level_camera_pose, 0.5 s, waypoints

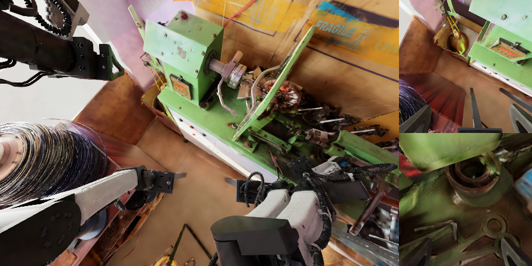R 401 556 13, 52 76 39, 58 2 -81, 83. L -257 252 243, 3 89 46, 100 1 -9, 94. Camera 666, -5 96 29, 100 5 0
R600639253552576539558502419083 L436563311503589546600501491094

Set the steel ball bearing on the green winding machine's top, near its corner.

R607635257559569542558499419082
